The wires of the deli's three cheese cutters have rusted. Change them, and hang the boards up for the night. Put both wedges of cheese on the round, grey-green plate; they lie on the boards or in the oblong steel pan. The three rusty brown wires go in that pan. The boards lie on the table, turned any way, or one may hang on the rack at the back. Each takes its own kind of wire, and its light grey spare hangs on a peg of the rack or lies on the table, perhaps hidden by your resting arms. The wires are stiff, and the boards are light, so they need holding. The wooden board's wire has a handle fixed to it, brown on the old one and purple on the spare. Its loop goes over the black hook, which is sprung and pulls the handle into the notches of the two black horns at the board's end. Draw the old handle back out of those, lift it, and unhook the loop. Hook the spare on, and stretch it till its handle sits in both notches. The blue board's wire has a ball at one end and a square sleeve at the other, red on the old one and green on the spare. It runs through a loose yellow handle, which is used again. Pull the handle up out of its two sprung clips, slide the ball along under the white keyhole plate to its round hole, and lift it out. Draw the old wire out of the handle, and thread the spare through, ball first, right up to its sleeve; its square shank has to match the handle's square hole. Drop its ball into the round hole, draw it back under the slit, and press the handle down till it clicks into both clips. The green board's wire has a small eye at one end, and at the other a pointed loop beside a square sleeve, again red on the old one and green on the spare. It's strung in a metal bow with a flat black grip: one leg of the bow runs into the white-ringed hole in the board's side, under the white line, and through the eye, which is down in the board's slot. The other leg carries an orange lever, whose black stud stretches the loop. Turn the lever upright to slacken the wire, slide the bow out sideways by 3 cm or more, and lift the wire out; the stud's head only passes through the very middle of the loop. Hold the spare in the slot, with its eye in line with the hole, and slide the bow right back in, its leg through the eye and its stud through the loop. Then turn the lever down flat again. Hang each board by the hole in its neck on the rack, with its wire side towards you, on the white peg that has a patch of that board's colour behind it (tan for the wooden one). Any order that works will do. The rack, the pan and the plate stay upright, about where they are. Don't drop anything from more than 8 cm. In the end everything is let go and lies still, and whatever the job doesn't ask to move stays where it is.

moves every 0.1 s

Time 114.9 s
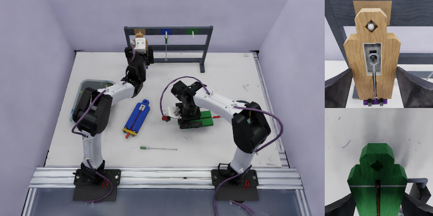C563 R535728347502600498484503599072 L473692430499502600600500501072

R497493497502468502490
R496493498502468502490
R496495498502468502490
R496495498501468501490
R495496498501468501490
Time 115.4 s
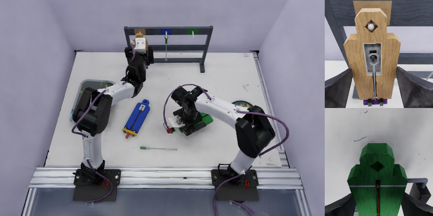C563 R534728345502600498451503587072 L473692430499502600600500501072

R495497498501468501490
R495497497502468502490
R495498497502468502490
R495498498502468502490
R494501499502468502490
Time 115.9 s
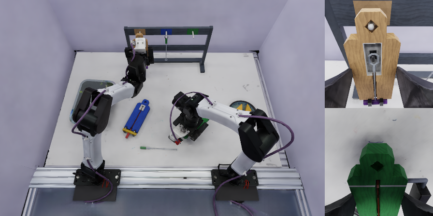C563 R533731343502600498425503566072 L473692430499502600600500501072

R493503499502468501490
R494510500501475501490
R493512502502482502490
R494514504502489502490
R494513505502492502490
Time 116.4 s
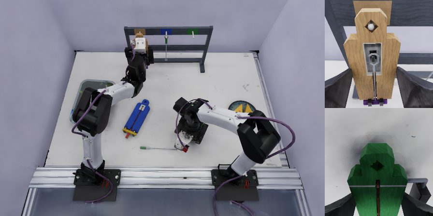C563 R533736341503600499412503547072 L473692430499502600600500501072

R494510505502494502490
R494508505501495501490
R496508504500496501490
R497509503500497500490
R497510502
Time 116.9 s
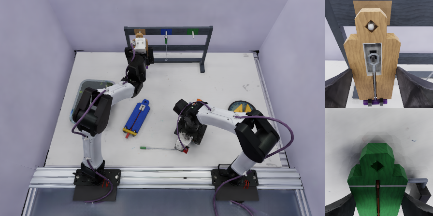C563 R532740342501600501410500544072 L473692430499502600600500501072

R498510502
R498509502
R498505502
R498502502
R498501502
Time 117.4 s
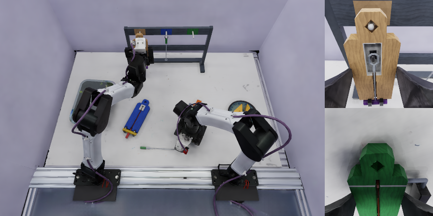C563 R532742342501600501410500544072 L473692430499502600600500501072

R498501502
R498501502
R498500502
R498499502
R498499502
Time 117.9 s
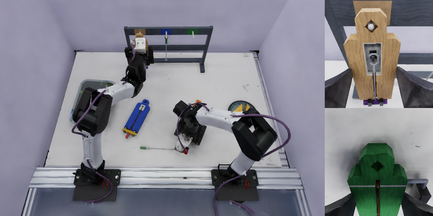C563 R532742342501600501410501543072 L473692430499502600600500501072

R499499502
R499499502
R499499501
hold
hold
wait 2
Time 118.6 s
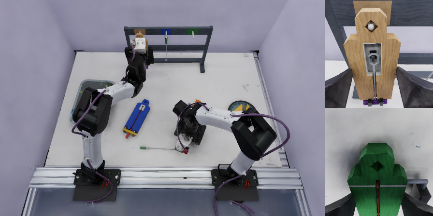C563 R532742342502600500409501542072 L473692430499502600600500501072

R499499501500501501515
R499499501500501501515
R499499501500500501514
hold
R501501498
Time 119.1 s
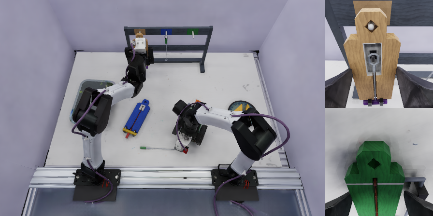C563 R531742343501600501409501542085 L473692430499502600600500501072

R501501498
R501501498
R501486497 L500500503
R501471497 L500501506
R501462498 L500501508501499500490
R503459500499506500500 L500502510
R507463499498513499500 L500501511
R510477498496520498500 L499500509
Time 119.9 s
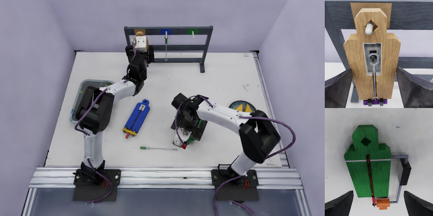C563 R529730345500600503411498546085 L473692433498501600600500502072

R512488499496526498500 L499500505
R513495501496529498500
R513500503495531498500
R511501504495532499500
R509501505496532499500
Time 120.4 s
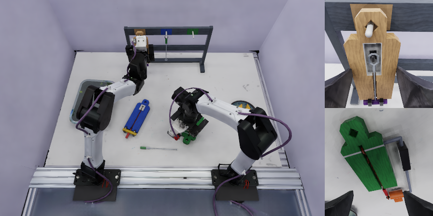C563 R532728348501600501429500571085 L473692434497501600600500503072

R508500504496532500500
R507500504496532500500
R507500504496533500500
R507500503496533500500
R506500503496533500500
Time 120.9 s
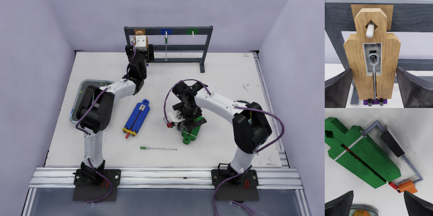C563 R535728352501600500455501589085 L473692434497501600600500503072

R506500502496532500500
R505500503496532501500
R505500503496532501500
R505500503496533501500
R504499503496533501500
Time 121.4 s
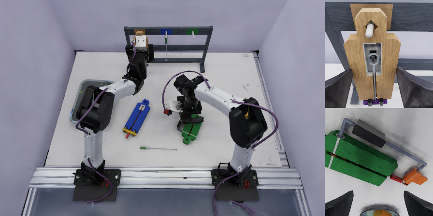C563 R537728355501600498489502599085 L473692434498501600600500502072

R504500503495533500500
R504500503495532500500
R504500503495532500500
R505500502496532500500
R504499503496532500500
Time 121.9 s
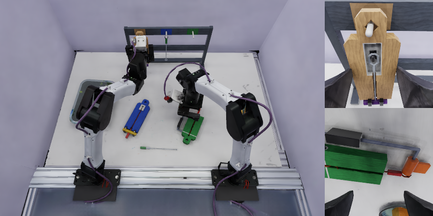C563 R539728358500600496524504597085 L473692434498501600600500502072

R504499503496532501500
R503499504496532501500
R503500503496533500500
R503499504496533500500
R502499504496532500500
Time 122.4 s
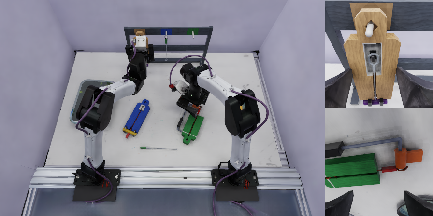C563 R541728362499600495559504580085 L473692434498501600600500502072

R503499504496532500500
R503499504496532500500
R503500504496532500500
R503500504496532500500
R502499505496532500500
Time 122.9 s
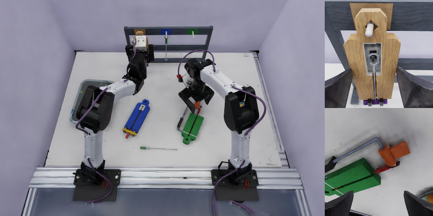C563 R543728365498600494584505555085 L473692434498501600600500502072

R502499505496533500500
R502499505496533500500
R502499505496533500500
R503499505496532500500
R502499506496532500500
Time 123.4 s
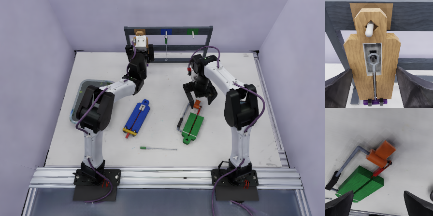C563 R544728368496600493597505522085 L473692434498501600600500502072

R502499506496532500500
R502499506495532499500
R502499506495532499500
R502499506495532499500
R503500506496533499500
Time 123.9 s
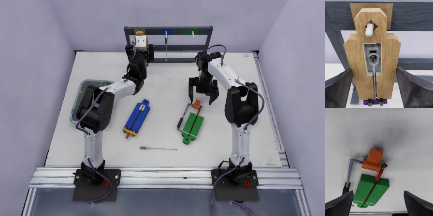C563 R545728371495600493599504487085 L473692434498501600600500502072

R503500506496533499500
R501505506496526500500
R499509506497518500500
R498511505497512500500
R498511505498508500500
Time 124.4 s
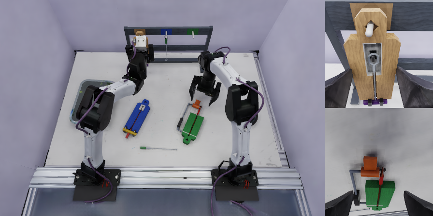C563 R546729373495599491594502465085 L473692434498501600600500502072

R498509507499507501500
R498508508500506501500
R498508509501506501500
R499508508501505501500
R499506507501504501500
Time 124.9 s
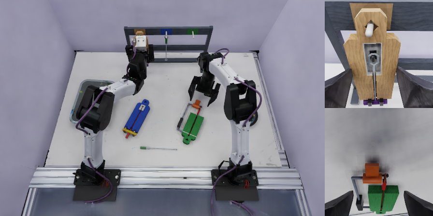C563 R545732374495599490592501461085 L473692434498501600600500502072

R500504505500504501500
R500502504500504501500
R500502503500503501500
R500501503500503501500
R500501503
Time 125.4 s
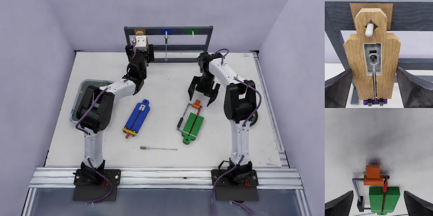C563 R545733374494599490592501460085 L473692434498501600600500502072

R501501503
R500501502
R500500501
hold
hold
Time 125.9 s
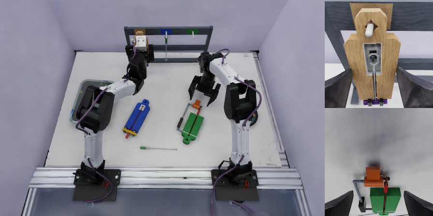C563 R545734375493599490591502458085 L473692434498501600600500502072

hold
R500500500500500500460 L500500500501500500514
R500500500500500500460 L500500500501500500512
R500500500500500500467 L500500500501500500512
R500500500500500500495
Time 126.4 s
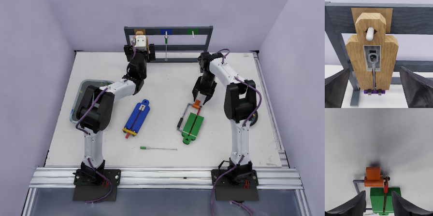C563 R545734375493599490591502458044 L473691434498499600600499502083

L500504499
L500505499
L500505499
L500505499
R500507504 L501507484
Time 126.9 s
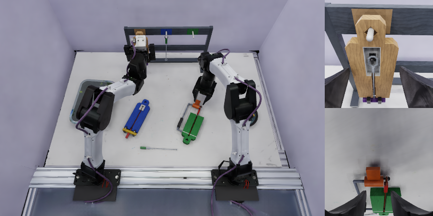C563 R545734375493599490591502458042 L473691434498499600600499502083

R499513506 L501508472
R499518508 L502508464
R500515506 L503499471
R500511506 L505490475
R500507506 L504491478502499498500
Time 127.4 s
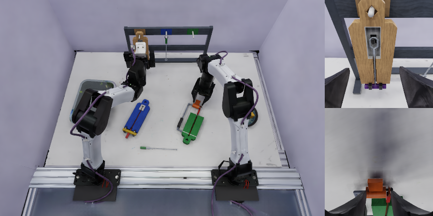C563 R545739377494599490591501458042 L473693426498501600600500502083

R500506506 L502498477
R500506504 L502500478
R500506503 L502500481
R500505503 L502501483
R500505503 L501500484
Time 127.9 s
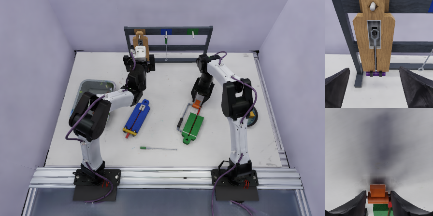C563 R544741378493599490591502458042 L472693420498501600600500502083

R500505503 L502500484
R500505502 L502500484
R500504501 L502499487
R501502501 L502500489
L502501492
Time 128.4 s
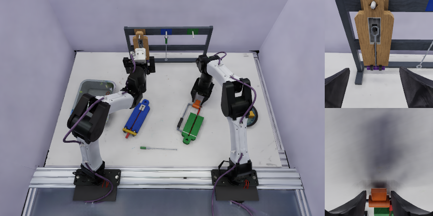C563 R544742379493599491591502458042 L472693418497500600600500503083

L502502492
L502502493
L502502493
L502501494
L501500496
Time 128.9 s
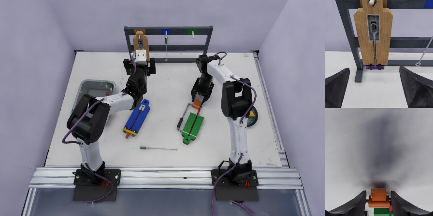C563 R544742379493599491590502457042 L473693416497501600600500503083

hold
hold
hold
hold
hold
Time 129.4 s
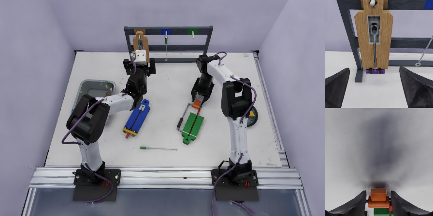C563 R544742379493599491590502457042 L473693416497501600600500503083

hold
hold
hold
hold
hold
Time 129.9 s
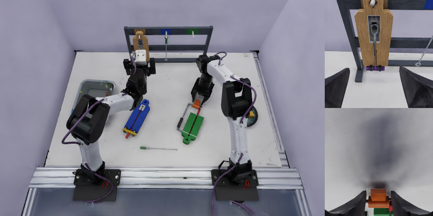C563 R544742379493599491590502457042 L473693416497501600600500503083

hold
hold
hold
hold
hold
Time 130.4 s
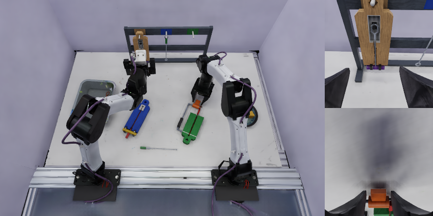C563 R544742379493599491590502457042 L473693416497501600600500503083

hold
hold
hold
hold
hold
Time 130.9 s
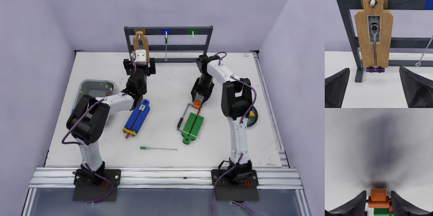C563 R544742379493599491590502457042 L473693416497501600600500503083

hold
hold
hold
hold
hold
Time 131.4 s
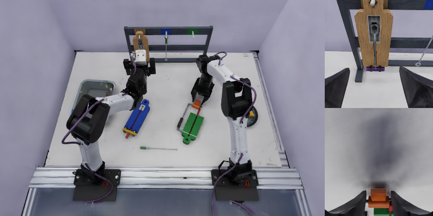C563 R544742379493599491590502457042 L473693416497501600600500503083

hold
hold
hold
hold
hold
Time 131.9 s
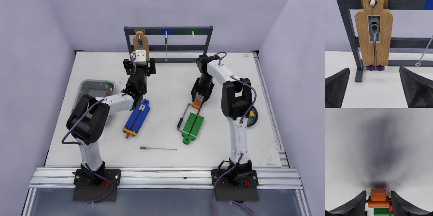C563 R544742379493599491590502457042 L473693416497501600600500503083

hold
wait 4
R500500500500500500460 L500500500500500500488
R500500500500500500460 L500500500500500500488
R500500500500500500471 L500500500500500500491
R500500500500500500477
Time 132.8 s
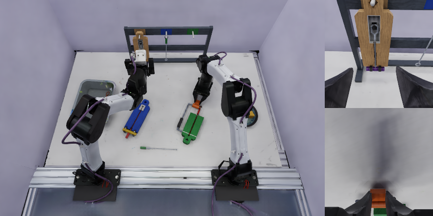C563 R544742379493599491590502458023 L473693416497501600600500503072

R500500500500500500477
R500500500500500500477
R500497500507500497490 L504503494499508502500
R500495500513500494490 L509507487498515504500
R500491500520500491490 L513508480497522505500
R500486502524501488490 L517501479498527505500
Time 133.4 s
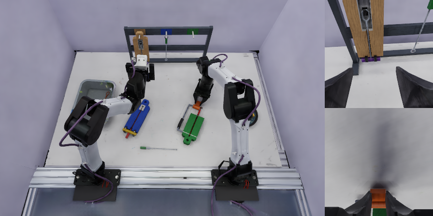C563 R545742378495600496590503457023 L475698412506505600600502494072

R499485505527500487490 L517497480499528505500
R498484508529501487490 L516499480499529507500
R500485509529502487490 L517506478498530509500
R500483510530503487490 L518511476497531510500
R501483510530503487490 L519511475497531510500
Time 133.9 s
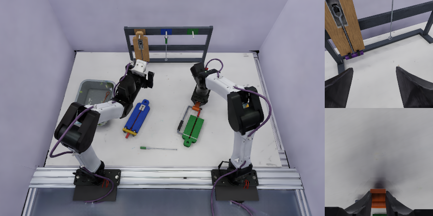C563 R544740376510596525592501460023 L480699403539509591591506460072

R501482509530503487490 L519510474497531510500
R501483509530504487490 L519510473497531509500
R502483509531504487490 L518510473497531509500
R502483509531504487490 L517512472497531509500
R503483508532504488490 L516513471496531509500
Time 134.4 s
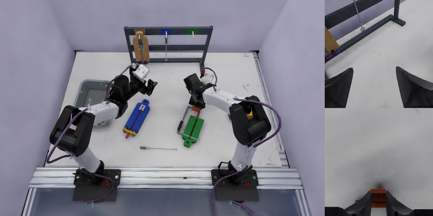C563 R544737376522583552592499462023 L486703394566516573573510432072

R503484508532505488490 L516513470497531509500
R503484507532505488490 L516512469497531509500
R503485507532505488490 L516509470498532508500
R503486507532505488490 L515505472498532508500
R504487506531505489490 L515502474499532507500
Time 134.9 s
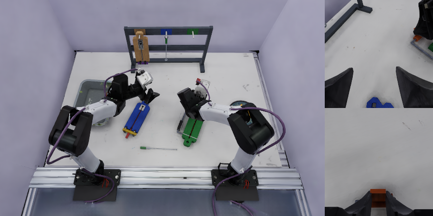C563 R543735376532558575592498462023 L491708384585526546545510411072

R504488504531505489490 L514504473498531507500
R504490501530505489490 L514510471497531507500
R504492500530505488490 L513516469495531507500
R504493499529505488490 L512520469494532507500
R504494497528505488490 L512522467493532508500
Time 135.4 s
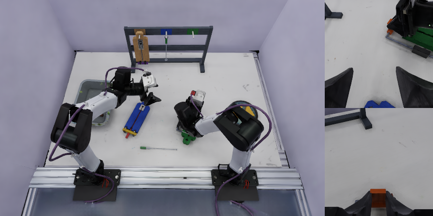C563 R542733376539525589592499460023 L496709376593533517514513402072

R505495497519504492490 L512520464492533507500
R505495497511503495490 L512518462492533507500
R505495497505501498490 L509515466492525504500
R504497497 L508514464492524503500
R504497497 L506513464491522503500
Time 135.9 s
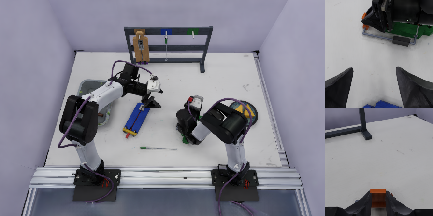C563 R542732376541512590591499459023 L498713369590542491486510402071

R504497497 L508509469492522502500
R503498497 L507506474492517501500
R502498498 L504505473492515500500
R502499499 L503504475492513499500
R502499499 L505502477492514499500
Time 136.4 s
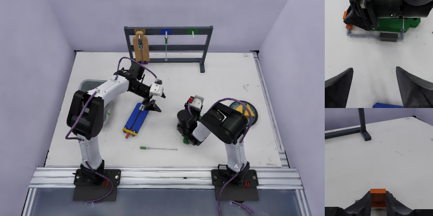C563 R542732376541511590591498459023 L500716365585546476470507405071

R502499499 L507502478492514499500
L507502477491514499500
L505501477491512499500
L503499480491509498500
L502498483492506498500
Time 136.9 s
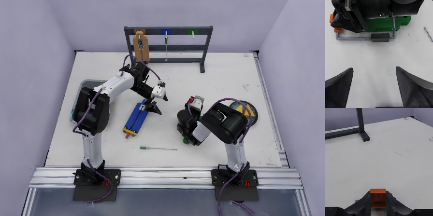C563 R543732376542511590591498458023 L501718361581548466459505409071

L502496486492504497500
L503496488492503497500
L504496489493503497500
L504497491493502497500
L502498492494501498500
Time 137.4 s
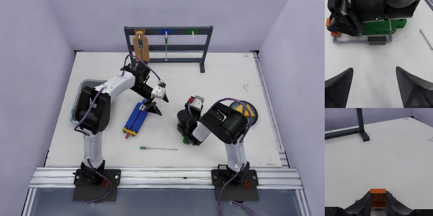C563 R543732376542511590591498458023 L502717360581545462456503410071

L501498494496500499500
L500498497
hold
hold
hold
R500500500500500500515
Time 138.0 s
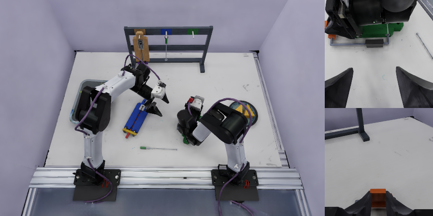C563 R543732376542511590591498458023 L502717358581543461456501410071

R500500500500500500515
R500500500500500500514
hold
hold
hold
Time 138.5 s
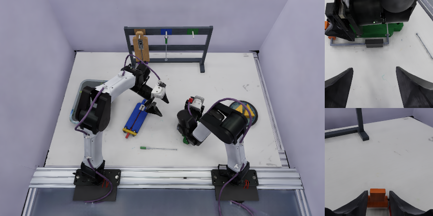C563 R543732375543511590590497457037 L502717358581543461456500410071

hold
R494491490
R489484479
R490481476494500503500
R492481479489500506500
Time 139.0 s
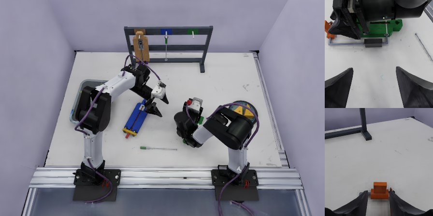C563 R540728371541513591591499459037 L502717358581543460456499410071

R502489487482502508500
R505499491476502508500
R507509490471500507500
R509512488468499508500
R508510487468498509500
